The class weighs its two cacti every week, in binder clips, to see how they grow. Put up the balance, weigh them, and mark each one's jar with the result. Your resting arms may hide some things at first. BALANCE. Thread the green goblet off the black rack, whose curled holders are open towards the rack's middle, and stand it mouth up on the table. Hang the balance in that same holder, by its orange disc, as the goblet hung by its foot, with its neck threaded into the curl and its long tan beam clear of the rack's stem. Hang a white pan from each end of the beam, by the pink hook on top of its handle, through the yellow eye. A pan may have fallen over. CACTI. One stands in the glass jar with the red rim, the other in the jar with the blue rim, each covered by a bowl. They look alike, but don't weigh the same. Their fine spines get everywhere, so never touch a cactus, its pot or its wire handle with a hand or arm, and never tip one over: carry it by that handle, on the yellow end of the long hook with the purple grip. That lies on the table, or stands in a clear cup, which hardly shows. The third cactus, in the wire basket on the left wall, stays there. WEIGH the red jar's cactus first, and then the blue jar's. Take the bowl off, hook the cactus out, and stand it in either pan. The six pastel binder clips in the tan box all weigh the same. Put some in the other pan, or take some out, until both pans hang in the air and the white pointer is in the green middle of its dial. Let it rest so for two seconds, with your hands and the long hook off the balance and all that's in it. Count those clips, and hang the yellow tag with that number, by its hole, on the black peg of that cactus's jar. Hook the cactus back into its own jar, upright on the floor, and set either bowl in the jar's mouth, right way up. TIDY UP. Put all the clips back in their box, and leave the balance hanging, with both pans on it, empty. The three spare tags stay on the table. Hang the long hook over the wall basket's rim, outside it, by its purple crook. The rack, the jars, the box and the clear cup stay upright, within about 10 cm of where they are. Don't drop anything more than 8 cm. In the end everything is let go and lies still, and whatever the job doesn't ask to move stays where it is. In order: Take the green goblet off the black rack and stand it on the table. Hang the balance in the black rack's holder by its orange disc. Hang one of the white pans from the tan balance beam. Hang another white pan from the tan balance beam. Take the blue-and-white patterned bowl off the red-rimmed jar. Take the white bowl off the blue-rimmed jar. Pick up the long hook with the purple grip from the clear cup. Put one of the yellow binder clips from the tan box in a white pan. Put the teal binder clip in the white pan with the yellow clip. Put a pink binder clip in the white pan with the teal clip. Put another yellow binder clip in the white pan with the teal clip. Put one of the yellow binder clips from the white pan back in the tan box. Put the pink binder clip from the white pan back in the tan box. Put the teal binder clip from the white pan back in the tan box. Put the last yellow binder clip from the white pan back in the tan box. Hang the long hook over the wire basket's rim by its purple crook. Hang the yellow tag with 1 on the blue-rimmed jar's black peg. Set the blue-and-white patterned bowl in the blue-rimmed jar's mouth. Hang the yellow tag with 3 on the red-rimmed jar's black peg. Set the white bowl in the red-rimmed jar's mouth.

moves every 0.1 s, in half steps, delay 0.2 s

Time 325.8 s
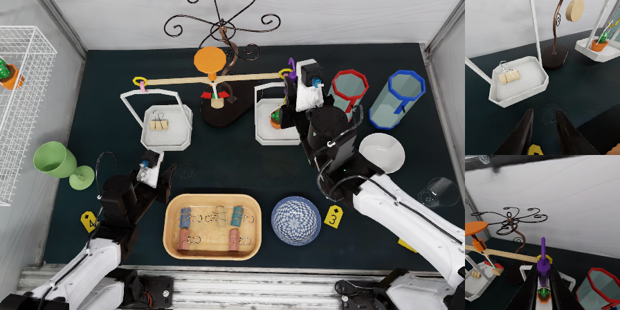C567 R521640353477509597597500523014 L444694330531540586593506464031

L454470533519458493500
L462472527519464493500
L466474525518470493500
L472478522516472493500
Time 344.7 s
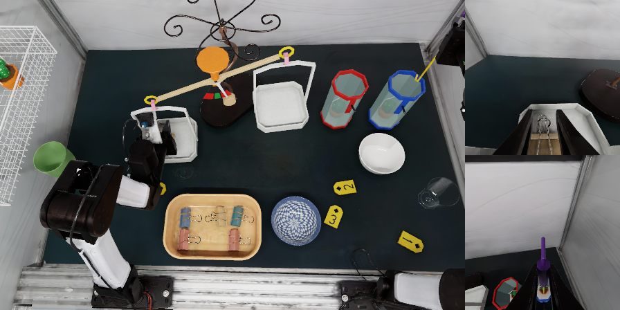C567 R599619367517526595598500483014 L435701364500526597600497501031

L500536494492492495500
L498530494494494496500
L500528494494494498500
L502528494494496498500
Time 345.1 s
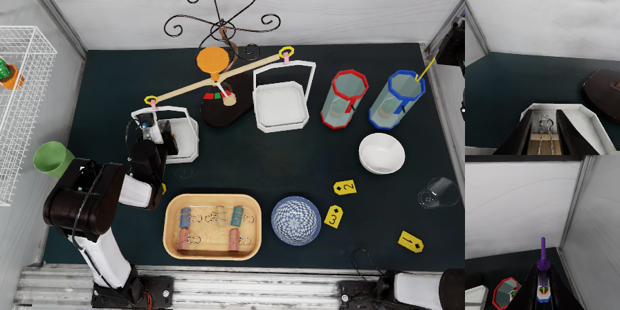C567 R599619367517526595598500483014 L435703364497527596600496504031

L502526494494496498500
L502520496
L500510498
L500504498
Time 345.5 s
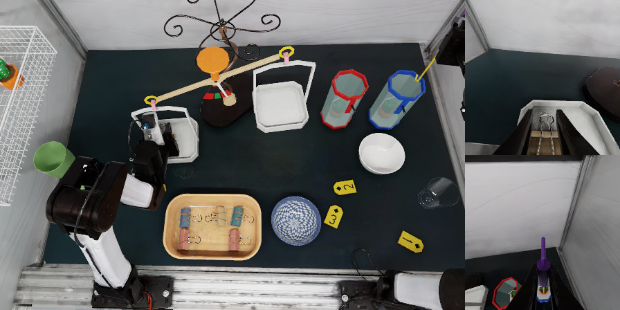C567 R599619367517526595598500483014 L435706363496530595600495506031

hold
hold
hold
L500500500500502500494
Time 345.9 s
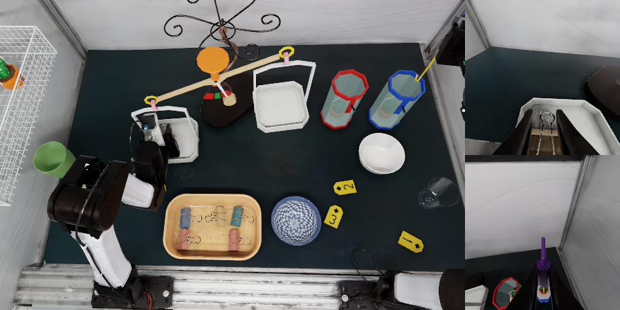C567 R599619367517526595598500483014 L435706363495530595600495507031

L500500500500502500494
L500500500500502500488
L500500500500502500488
L500500500500502500488
L500500500500500500490
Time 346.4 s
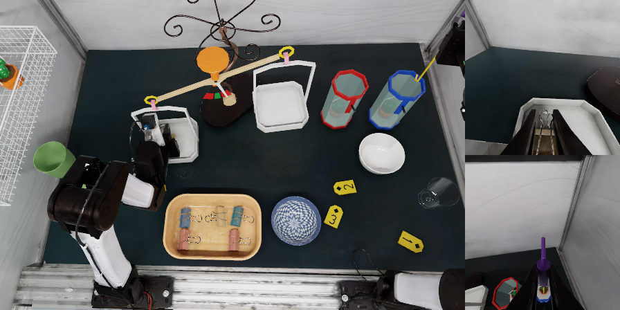C567 R599619367517526595598500483014 L435706363495530595600495506017

L500500500500500500494
L500500500500500500494
L498500500500500500494
L500500500500500500504
